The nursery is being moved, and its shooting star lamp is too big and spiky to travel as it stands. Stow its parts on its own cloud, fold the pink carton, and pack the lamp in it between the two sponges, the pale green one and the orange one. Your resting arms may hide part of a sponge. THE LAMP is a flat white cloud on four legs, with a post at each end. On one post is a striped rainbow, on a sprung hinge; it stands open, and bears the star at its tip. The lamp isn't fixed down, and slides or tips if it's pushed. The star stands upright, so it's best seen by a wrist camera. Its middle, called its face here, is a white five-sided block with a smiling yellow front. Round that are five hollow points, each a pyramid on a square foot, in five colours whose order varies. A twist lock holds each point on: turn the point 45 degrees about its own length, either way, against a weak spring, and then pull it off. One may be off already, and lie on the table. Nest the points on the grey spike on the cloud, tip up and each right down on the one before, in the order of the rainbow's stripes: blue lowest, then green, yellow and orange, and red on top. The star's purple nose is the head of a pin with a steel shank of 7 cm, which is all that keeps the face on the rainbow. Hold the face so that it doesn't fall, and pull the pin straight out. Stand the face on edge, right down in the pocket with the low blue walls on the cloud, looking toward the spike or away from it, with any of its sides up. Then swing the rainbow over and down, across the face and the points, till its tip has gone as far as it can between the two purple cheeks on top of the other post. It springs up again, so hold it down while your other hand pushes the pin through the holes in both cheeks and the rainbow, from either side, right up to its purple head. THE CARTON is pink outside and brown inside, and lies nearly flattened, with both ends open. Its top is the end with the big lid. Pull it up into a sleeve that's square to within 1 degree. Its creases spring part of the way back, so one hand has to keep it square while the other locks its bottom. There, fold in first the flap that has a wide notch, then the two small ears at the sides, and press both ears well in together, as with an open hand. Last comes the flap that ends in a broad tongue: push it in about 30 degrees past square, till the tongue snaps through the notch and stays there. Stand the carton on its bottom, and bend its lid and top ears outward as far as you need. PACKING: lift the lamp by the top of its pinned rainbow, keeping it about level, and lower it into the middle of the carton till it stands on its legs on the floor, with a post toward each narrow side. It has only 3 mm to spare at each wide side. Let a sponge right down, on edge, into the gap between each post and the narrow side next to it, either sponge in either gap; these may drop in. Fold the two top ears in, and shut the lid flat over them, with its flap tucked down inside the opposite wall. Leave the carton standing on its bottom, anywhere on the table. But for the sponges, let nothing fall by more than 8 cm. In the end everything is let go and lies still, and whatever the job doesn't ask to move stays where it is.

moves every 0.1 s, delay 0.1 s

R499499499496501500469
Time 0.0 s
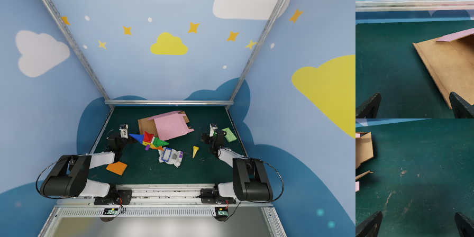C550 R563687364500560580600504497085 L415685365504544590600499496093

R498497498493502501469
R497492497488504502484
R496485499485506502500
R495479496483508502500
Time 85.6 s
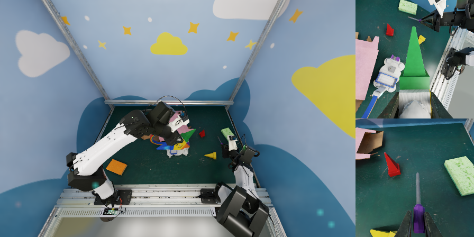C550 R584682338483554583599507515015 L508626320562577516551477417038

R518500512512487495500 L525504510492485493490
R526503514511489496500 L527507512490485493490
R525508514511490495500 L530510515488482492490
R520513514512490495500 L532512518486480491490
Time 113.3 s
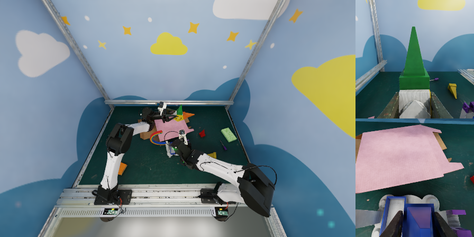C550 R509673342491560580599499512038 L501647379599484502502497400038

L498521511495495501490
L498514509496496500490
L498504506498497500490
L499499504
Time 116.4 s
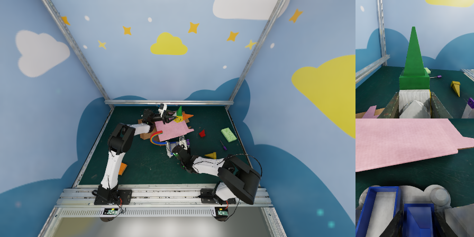C550 R509691342490559580599501512041 L500653382599486507506492400038

L500497499
L500497499
L500497499
L499497500
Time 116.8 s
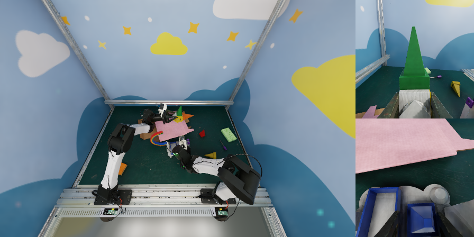C550 R510691342490559580599500512046 L500653382599486507506492400038

L500497500
L499497500
R501495493 L499497500
R501490486 L500497499
R503480476 L499497500
R504471469 L500497500
R506463468502503500519 L500497500
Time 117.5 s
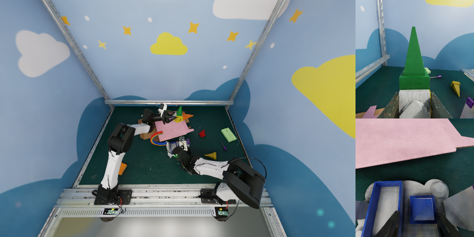C550 R509686336487560579599501515046 L500653382599486507506492400038

R508460471501504499519 L500497499
R508451480500505498510 L499497500
R507442486500506499500 L500497500
R508437503499506499500 L500497500
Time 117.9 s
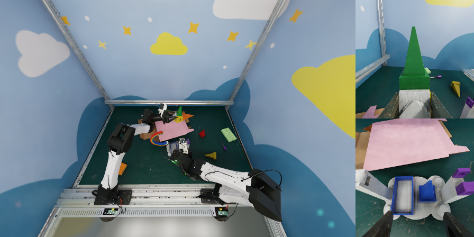C550 R507671329485559579599505514064 L500653382599486507506492400038

R509439515498506499500 L500497500
R509447532497505499500 L499497500
R506455541495503499500 L500497500
R501465547494500498500 L500497500
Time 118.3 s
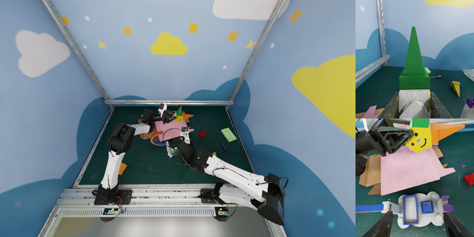C550 R509648341490559580599511504064 L500653382599486507506492400038

R497469550494498498500 L499497500
R495473544495496499500 L500497499
R494477539496495500500 L500497500
R494479533496495500500 L499497500
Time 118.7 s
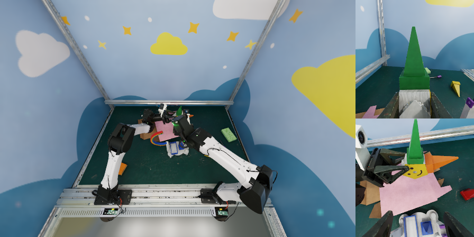C550 R508640356491562578599512502064 L500653382599486507506492400038

R494485522497495500500 L500497500
R494489521498496500500 L500497499
R495493519498496500500 L500497500
R495493522 L500497500
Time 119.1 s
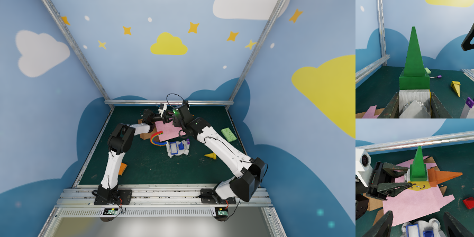C550 R508637365489565575599513503064 L500653382599486507506492400038

R495493520 L500497499
R495497515 L499497500
R495499511 L500497500
R495501510 L500497499
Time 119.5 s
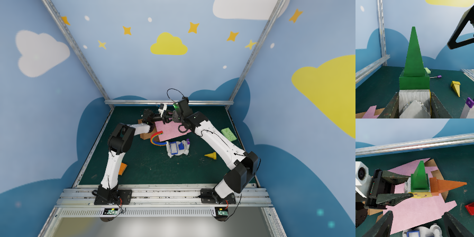C550 R507637370489566574599513503064 L500653382599486507506492400038

R495499511 L500497500
R495498512503499501500 L500497500
R494496512504499502500 L499497500
R494494513504499502500 L499497500
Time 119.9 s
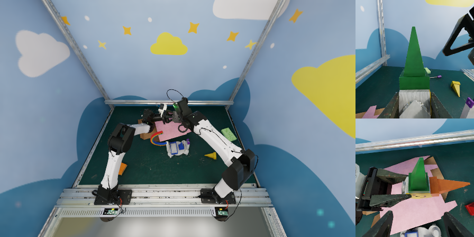C550 R507641372490568573599512503064 L500653382599486507506492400038

R494493512504499502500 L500497499
R494492510504498502500 L500497499
R494490508505498502500 L499497500
R494488507505498502500 L500497500
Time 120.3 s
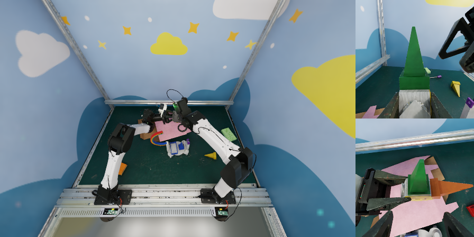C550 R507642373489568572599512503064 L500653382599486507506492400038

R495489506505498501500 L500497499
R495489506504499501500 L500497499
R495489506504499501500 L500497500
R496489506504499501500 L500497500
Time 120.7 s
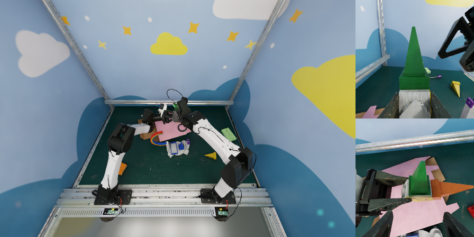C550 R506641373489568573599513503064 L500653382599486507506492400038

R496491505504499501500 L500497499
R496492505504499501500 L499497500
R496492505504499501500 L499497500
R496492505504499501500 L500497499
R496492505504499501500 L500497499
R496491505504499501500 L500497500
R497492504503499501500 L500497500
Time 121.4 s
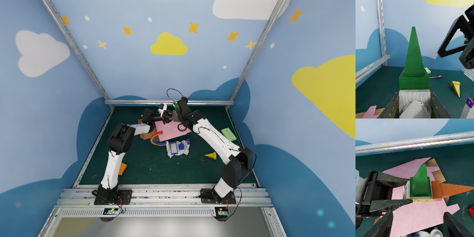C550 R506640374489567574599513503064 L500653382599486507506492400038

R498494503 L499497500
R498495502 L500497499
R498495502 L500497500
R498495502 L500497499
R498495502 L500497499
R498495502 L500497500
R498495502 L499497500
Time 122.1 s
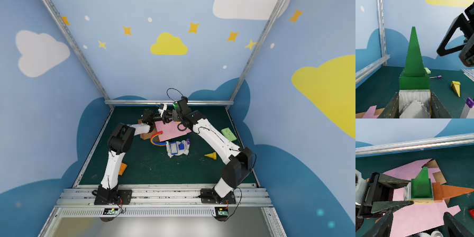C550 R506640374488566574599514504064 L500653382599486507506492400038

R498496502 L499497500
R499497501 L500497500
L500497499
L500497499
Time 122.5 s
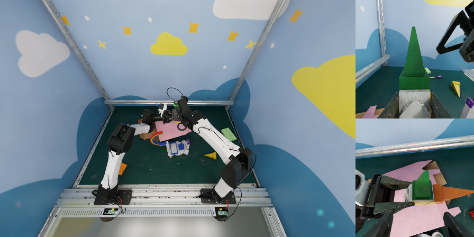C550 R506639375488565575599514504064 L500653382599486507506492400038

L500497499
L500497500
L500497499
L500497500
L500497500
L500497499
L499497500
R503505508501500501500 L500497500
R506510516502500502500 L500497499
R506511515 L500497500
R503519515 L500497500
R498523513 L500497500
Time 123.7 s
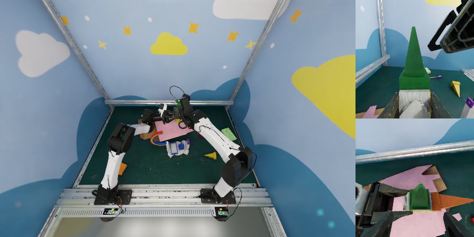C550 R507639380487562577599516504064 L500653382599486507506492400038

R496524513497498500500 L499497500
R499520509 L500497500
R500515507 L500497500
R499511506 L500497500
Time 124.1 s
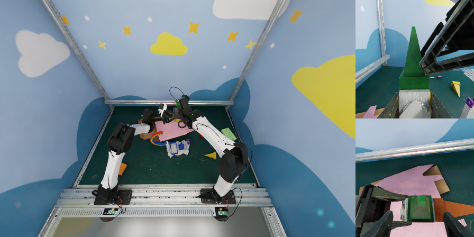C550 R506643383486564576599516505064 L500653382599486507506492400038

R498511506 L500497500
R499513507 L500497500
R500512508 L500497500
R500510508 L500497499
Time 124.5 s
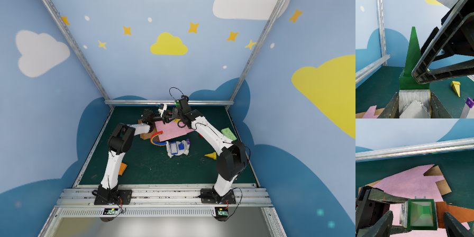C550 R506646385486564575599516505064 L500653382599486507506492400038

R500507506 L500497500
R500504504 L500497500
R500501502 L500498500
R500500502 L500498500
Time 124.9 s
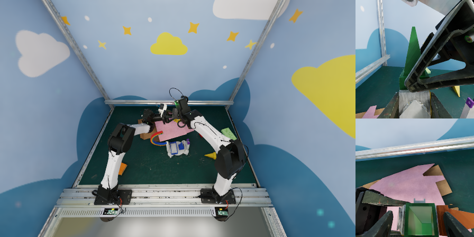C550 R505648386486564575599516505064 L500653382599486507506492400038

R501501502 L500497500
R501501502 L500497500
R501501502 L499497500
R501501501 L500498500
L500497499
L500497499
L500497500
R501501501 L500497500
L500498500
L499497500
L500497499
L500497500
L500497500
L500498499
L500497500
L500497500
L500498499
L500497499
L500497500
L500497500
L500497500
L500498500
R500500500500500500494 L500497500
R500500500500500500494 L500497500
R500500500500500500488 L500497499
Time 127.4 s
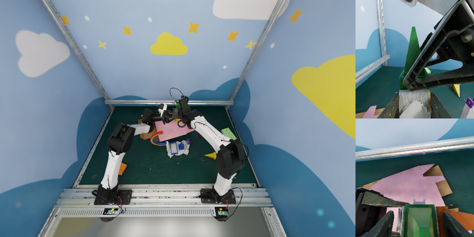C550 R506648386486564575599516505059 L500653382599486507506492400038

R500500500500500500488 L500498500
R500500500500500500488 L500498500
R500500500500500500488 L500498500
R500500500500500500488 L499497500
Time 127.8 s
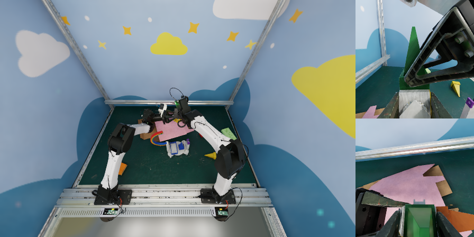C550 R506648386486564575599516505040 L500653382599486507506492400038

R500500500500500500488 L500497500
R499500500500500500488 L500498499
R499500500500500500494 L500498499
R499500500500500500494 L500498499
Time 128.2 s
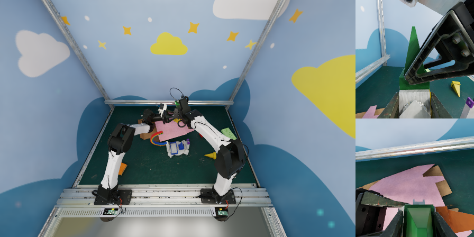C550 R506648386486564575599516505038 L500653382599486507506492400038

R499500500501496500494 L500498499
R499500500502492500504 L500498499
R499500500503486501500 L500498499
R499501498504481501500 L500498498
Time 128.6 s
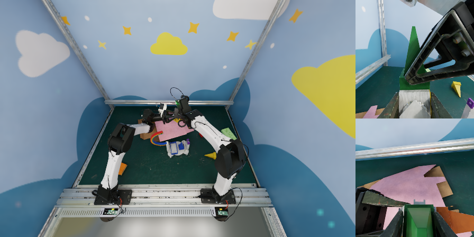C550 R505648387481564575598517511038 L500653383599486509508492401038

R500500496505477501500 L501498496
R501499494505476500500 L501497496
R500499494505475500500 L501496496
R500499493505475500500 L501496495
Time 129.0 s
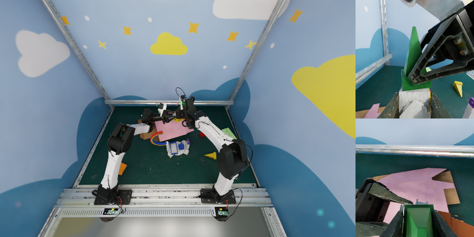C550 R505648388463560571593518532038 L499654383599486509508492401038

R501499493506475500500 L501496495
R501499493506475501500 L501496495
R501499492506475501500 L501496495
R500499493506475501500 L501497495
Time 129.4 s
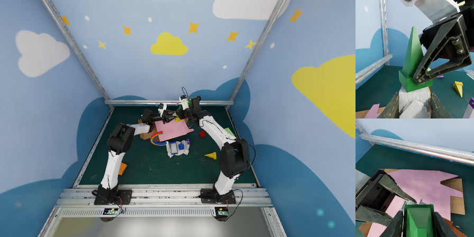C550 R505648388446557562582518554038 L500653383599486509508493401038

R499500495506475501500 L501498496
R499501496506475501500 L500498497
R499501497504481500500 L500498497
R500502496503488499500 L500499496
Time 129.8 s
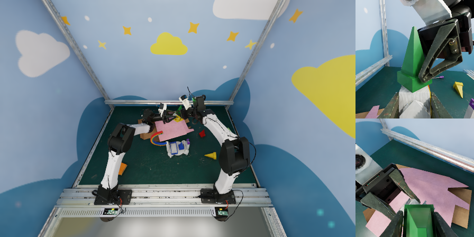C550 R504647388432552551567517572038 L500653383598485510509493401038

R501502496501494499500 L501499495500503500490
R501502496 L501499495
R503494497 L501498495
R504487497 L501499495
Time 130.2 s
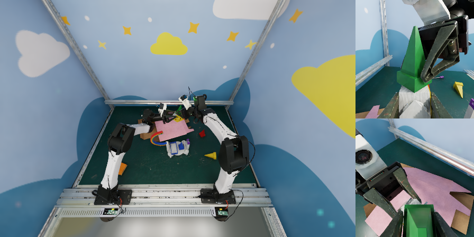C550 R504647387430551550564514575038 L500653383598485509508493401038

R506479498 L501499496
R507476498 L501499496
R504489494496499500500 L501498497
R501502491494498499500 L501498498
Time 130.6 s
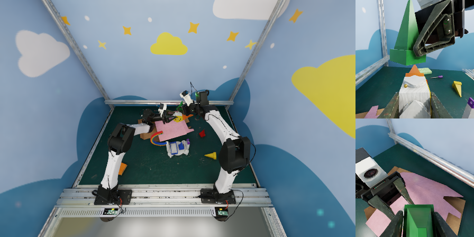C550 R506637390430548553565511575038 L500653382599486508507493400038

R499511489493498499500 L501498498
R499510490494498500500 L501498498
R499508492495498500500 L500498498
R498507492495498500500 L500498498
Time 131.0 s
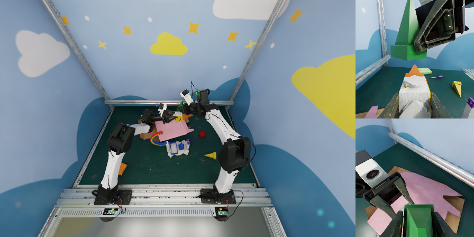C550 R506638389431550552565512575038 L500653382599486508507493400038

R498507492495498500500
R498507492495498500500
R498506492496498500500
R498506493496498500500
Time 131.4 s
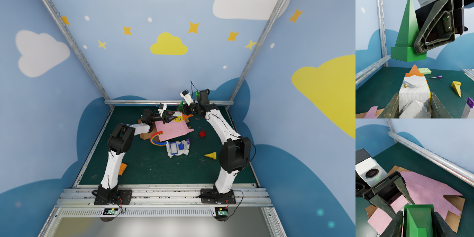C550 R506638389431551551565512575038 L500653382599485507506493400038

R498506493496498500500
R498506493496498500500
R498505493496498500500
R498506493496498500500
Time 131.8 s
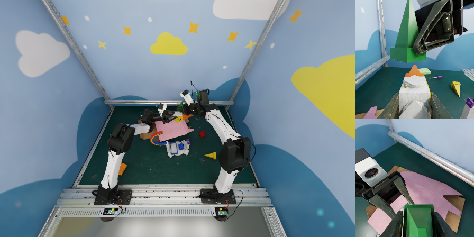C550 R506639389431551551565513575038 L500653382599485507506493400038

R498505494497498501500
R498504494497498501500
R498503494497498501500
R498503495497499501500
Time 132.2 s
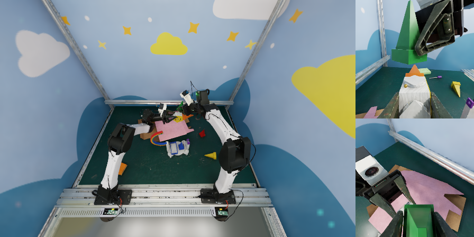C550 R506639389431551551565513575038 L500653382599485507506493400038

R499504495497499501500
R499504495497499500500
R499504495497499500500
R499504495497499500500
R499503495
R499503495
R498503496
R498502496
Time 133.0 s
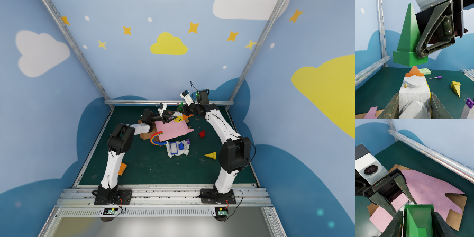C550 R506639388431552550565514575038 L500653382599485507506493400038

R498502496
R499494487498503500500
R500486478498508499500
R502479467498514498500
R503471456499519497500
R505470460500519497500
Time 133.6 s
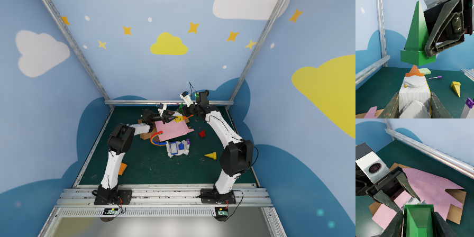C550 R505634380437554556572512569038 L500653382599485507506493400038

R509481460500522497500
R513497461498526496500
R513509469496522496500
R512514472497522496500 L500492500498499499490
